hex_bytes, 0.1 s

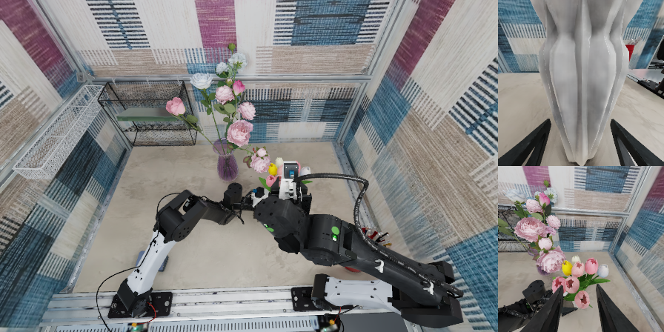R 100 478 324, 8 22 97, 100 -7 -6, 43. L 105 795 412, 100 5 -6, -6 -2 -100, 79. Camera 857, 0 79 62, 100 1 0

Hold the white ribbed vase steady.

80080080080080080089E7FC7FE7FE800800800268
